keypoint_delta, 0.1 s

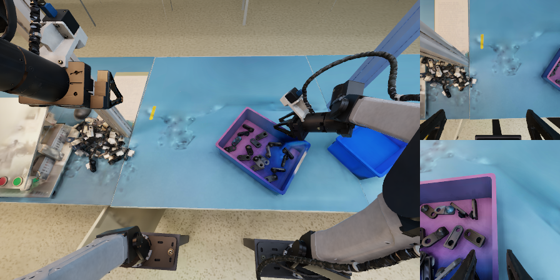R 225 487 324, -61 67 43, 64 10 76, 37. L -237 246 234, 2 88 48, 100 1 -6, 93. Camera 566, -3 88 48, 100 3 0

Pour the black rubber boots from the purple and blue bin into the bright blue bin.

R497522502510502514496498496
